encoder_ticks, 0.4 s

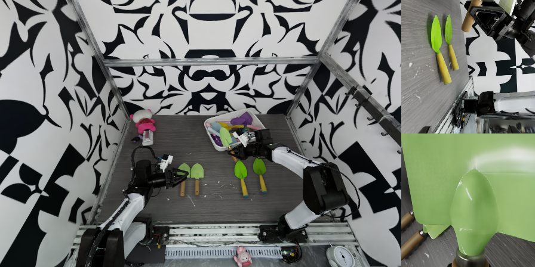R joints 13 93 57 -15 -46 -7, 354 -98 138, 26 80 -54, 69 -55 -48, 22. L joints -4 57 18 12 69 -53, 213 134 162, 25 -95 -18, -12 -21 97, 59. Camera -120 64 884, 63 -1 -78, -1 -100 0
2200,3111,2702,1877,1527,1963,22,2003,2700,2247,2181,2835,1446,59

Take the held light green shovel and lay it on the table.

2291,3062,2499,2391,1459,2518,0,1959,2787,2128,2687,2793,1210,60
